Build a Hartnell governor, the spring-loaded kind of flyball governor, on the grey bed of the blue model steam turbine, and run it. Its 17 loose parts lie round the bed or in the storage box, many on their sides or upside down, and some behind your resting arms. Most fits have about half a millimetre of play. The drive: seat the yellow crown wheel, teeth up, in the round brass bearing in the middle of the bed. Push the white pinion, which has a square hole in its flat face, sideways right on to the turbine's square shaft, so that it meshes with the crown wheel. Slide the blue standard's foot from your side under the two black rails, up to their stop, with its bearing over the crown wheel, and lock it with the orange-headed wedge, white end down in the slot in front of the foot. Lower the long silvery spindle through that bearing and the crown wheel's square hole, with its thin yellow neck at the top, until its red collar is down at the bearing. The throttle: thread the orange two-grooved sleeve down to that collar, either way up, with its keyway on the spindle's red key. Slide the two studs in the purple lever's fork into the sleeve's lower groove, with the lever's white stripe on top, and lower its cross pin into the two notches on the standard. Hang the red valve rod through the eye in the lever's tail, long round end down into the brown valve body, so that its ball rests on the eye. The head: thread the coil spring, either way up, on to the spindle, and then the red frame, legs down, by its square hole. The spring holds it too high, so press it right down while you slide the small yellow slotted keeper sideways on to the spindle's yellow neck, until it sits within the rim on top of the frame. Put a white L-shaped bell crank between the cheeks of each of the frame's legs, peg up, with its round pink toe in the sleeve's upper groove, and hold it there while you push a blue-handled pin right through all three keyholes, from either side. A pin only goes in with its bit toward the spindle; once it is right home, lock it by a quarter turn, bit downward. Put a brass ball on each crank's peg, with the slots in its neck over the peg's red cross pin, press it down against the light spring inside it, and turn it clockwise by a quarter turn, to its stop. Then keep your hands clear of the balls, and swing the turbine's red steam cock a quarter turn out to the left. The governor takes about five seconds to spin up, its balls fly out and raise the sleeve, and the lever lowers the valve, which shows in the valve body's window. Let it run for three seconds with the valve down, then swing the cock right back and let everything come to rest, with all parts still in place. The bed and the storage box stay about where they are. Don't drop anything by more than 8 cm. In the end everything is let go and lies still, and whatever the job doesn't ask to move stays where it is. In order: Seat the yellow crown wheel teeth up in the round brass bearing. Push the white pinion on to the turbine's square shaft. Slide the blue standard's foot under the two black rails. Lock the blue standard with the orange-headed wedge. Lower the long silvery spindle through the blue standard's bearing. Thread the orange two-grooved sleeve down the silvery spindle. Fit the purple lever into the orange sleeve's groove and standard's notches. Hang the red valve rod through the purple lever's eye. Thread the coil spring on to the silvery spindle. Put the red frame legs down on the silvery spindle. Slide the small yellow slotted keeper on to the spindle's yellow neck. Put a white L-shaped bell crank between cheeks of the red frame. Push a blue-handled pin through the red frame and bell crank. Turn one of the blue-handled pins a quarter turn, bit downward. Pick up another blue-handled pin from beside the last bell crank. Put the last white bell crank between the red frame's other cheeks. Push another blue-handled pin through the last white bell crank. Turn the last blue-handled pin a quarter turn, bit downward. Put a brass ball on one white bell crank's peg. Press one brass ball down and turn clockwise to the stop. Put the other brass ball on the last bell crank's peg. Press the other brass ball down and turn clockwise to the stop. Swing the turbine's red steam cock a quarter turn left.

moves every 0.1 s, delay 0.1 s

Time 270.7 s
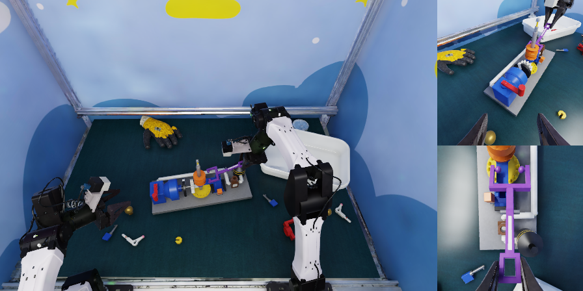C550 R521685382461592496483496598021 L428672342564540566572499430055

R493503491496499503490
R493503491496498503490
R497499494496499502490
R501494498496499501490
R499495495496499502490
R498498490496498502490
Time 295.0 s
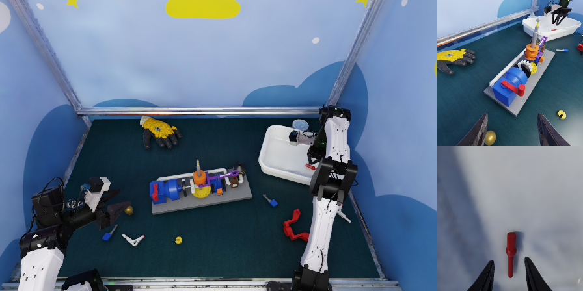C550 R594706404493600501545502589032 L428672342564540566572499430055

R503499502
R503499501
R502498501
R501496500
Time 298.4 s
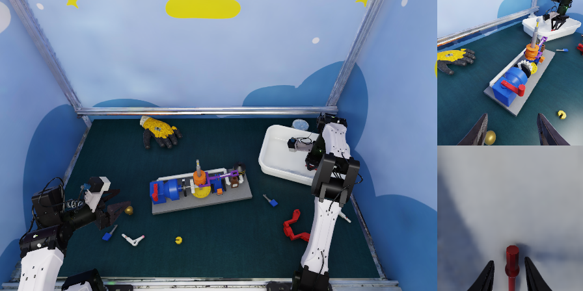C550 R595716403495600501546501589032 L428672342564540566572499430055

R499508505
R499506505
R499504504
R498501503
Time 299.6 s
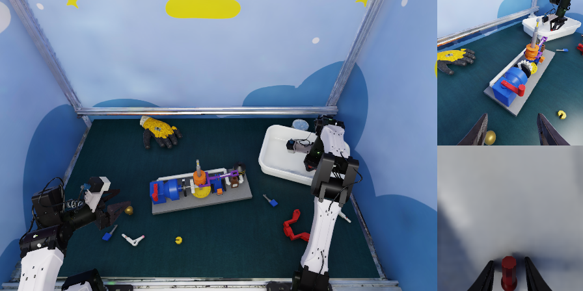C550 R595719404496600503546499589032 L428672342564540566572499430055

hold
hold
R500499500500500500467
R501499500500500500467
R501499500500500500486
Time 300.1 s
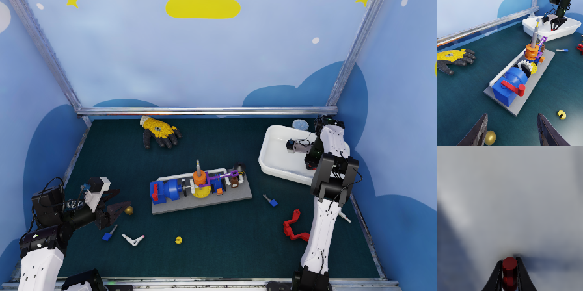C550 R595719404496600503546499589014 L428672342564540566572499430055

R501499500500500500487
R500499500500500500487
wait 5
R494481509504503502490
R487462518509505503490
R476454527515508505490
R464457529518509509490
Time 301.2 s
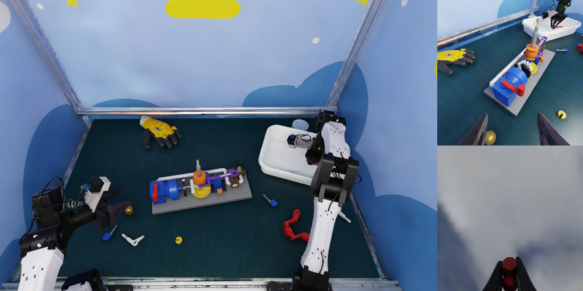C550 R595712408497600509549493587013 L428672342564540566572499430055

R457462529520510512490
R456466533522510514490
R456470533523510516490
R456470534524510517490
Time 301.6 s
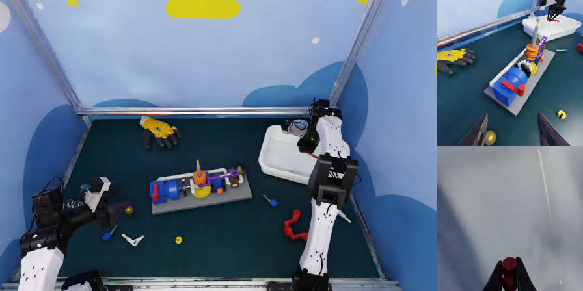C550 R583699414491596526557483581013 L428672342564540566572499430055

R454469531525508518490
R452464531526507519490
R451461527526506521490
R450459524527504522490
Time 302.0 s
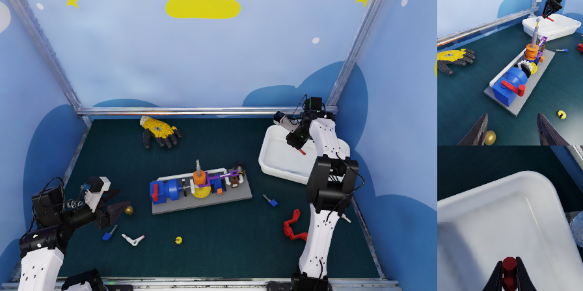C550 R569691418481588544566478572013 L428672342564540566572499430055

R450459517526503523490
R449458512525501524490
R451458508524499524490
R454458504523498523490
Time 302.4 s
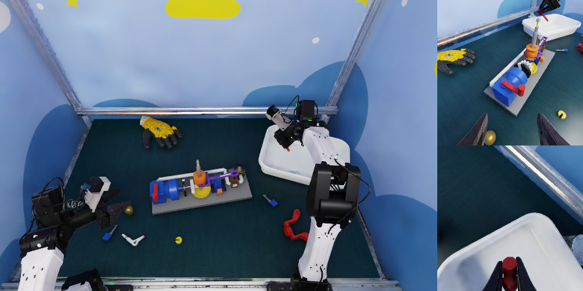C550 R555683418467573560573480565013 L428672342564540566572499430055

R463464504520497520490
R464465499519496519490
R463465494518495519490
R465469491517495518490
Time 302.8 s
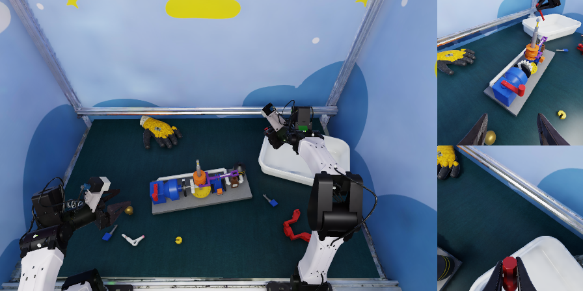C550 R544676415455558568576485563013 L428672342564540566572499430055

R465466487517493518490
R466466484517492518490
R468468482516492517490
R467469478516491517490
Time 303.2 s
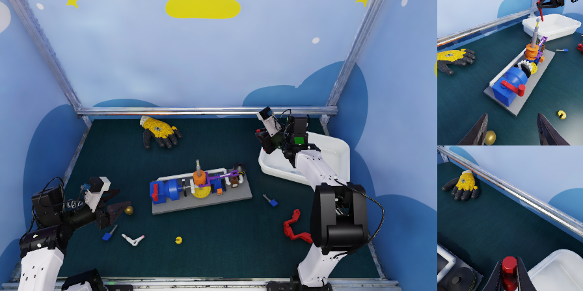C550 R535671408445544571576491565013 L428672342564540566572499430055

R468470474516490518490
R470472472515490517490
R471473469514489517490
R472474466514489517490
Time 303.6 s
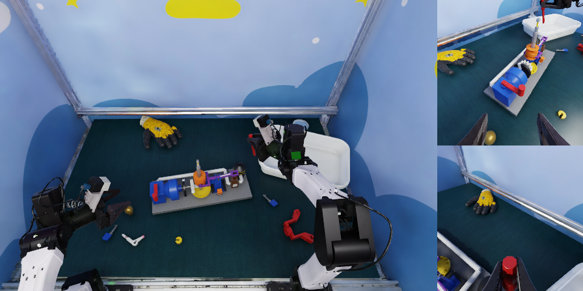C550 R527667399435530569572497569013 L428672342564540566572499430055

R473476463514488517490
R477482465513488515490
R480486469513489513490
R484488475512491510490
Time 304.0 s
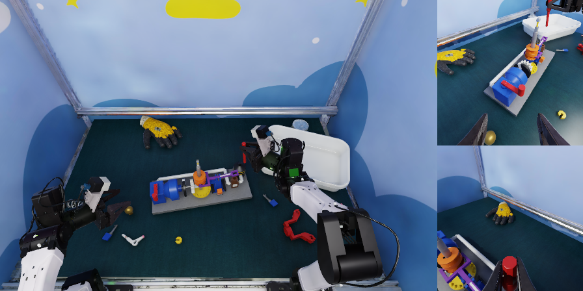C550 R520665387425516564566503575013 L428672342564540566572499430055

R487489479511492508490
R490488482511493507490
R491489482510494507490
R493493487509495505490
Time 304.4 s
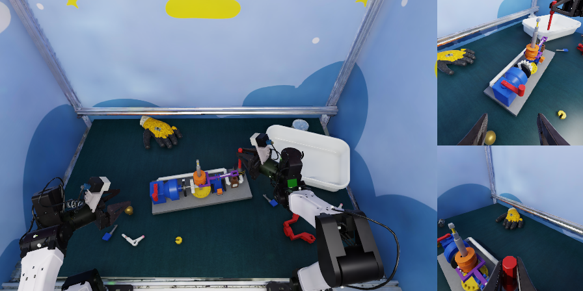C550 R517666382421509560561505579013 L428672342564540566572499430055

R494495492508496504490
R496497497508497503490
R497502498506498502490
R497508499504498501490
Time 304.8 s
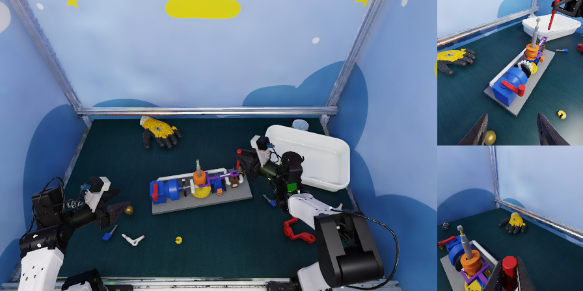C550 R516664380419504559559503581013 L428672342564540566572499430055

R497509499503498501490
R497508499503498501490
R497508498503498501490
R497508498503498501490
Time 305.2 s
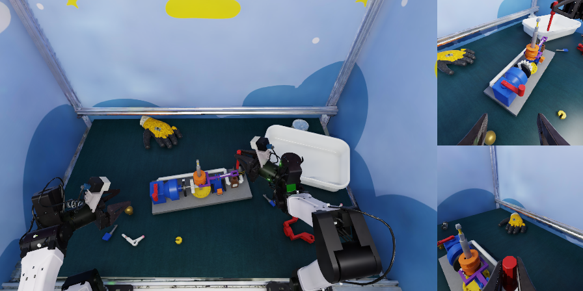C550 R516665380419503559559503581013 L428672342564540566572499430055

R497509498503498501490
R497509499503498501490
R497509499503498501490
R497507498503498501490
